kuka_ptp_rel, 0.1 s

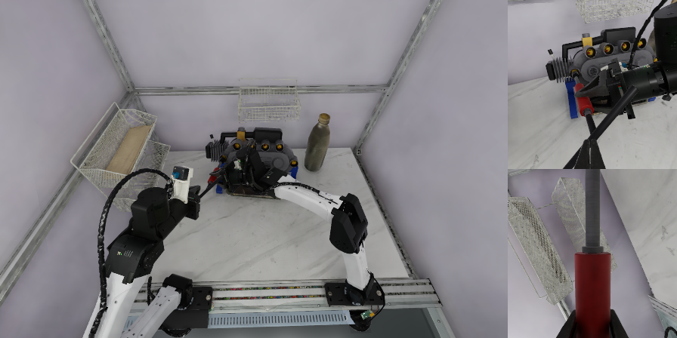R joints 50 118 105 -11 -21 100, 353 198 270, 29 88 -39, -42 -25 -88, 24. L joints -16 41 64 -44 3 1, 237 223 361, 87 -32 -37, -34 -94 0, 0. Camera -118 58 881, 64 -1 -77, -2 -100 0

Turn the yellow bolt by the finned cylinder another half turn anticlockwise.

R: PTP_REL {A1 -0.22, A2 0.03, A3 -0.03, A4 0.00, A5 0.05, A6 0.30}
R: GRIP(0.0)
